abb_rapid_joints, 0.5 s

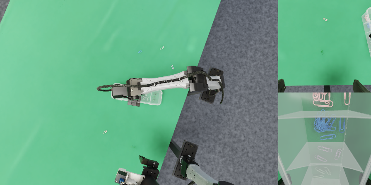R joints 27 133 116 -74 -2 15, 396 -20 64, -3 3 -100, 21 -98 -3, 93. L joints 12 78 99 -85 7 10, 276 268 312, 45 -3 -89, 0 -100 3, 93. Camera 352 36 961, 3 -8 -100, -93 -36 0
T_ROB_R: MoveAbsJ [27.5,132.9,116.1,-73.9,-1.8,15.3], vmax, fine, tool0;
T_ROB_R: g_MoveTo 93.2;
T_ROB_L: MoveAbsJ [12.0,77.8,98.9,-85.0,7.0,10.2], vmax, fine, tool0;
T_ROB_L: g_MoveTo 93.2;

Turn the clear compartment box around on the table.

T_ROB_R: MoveAbsJ [27.5,133.3,115.9,-73.5,-0.2,15.4], vmax, fine, tool0;
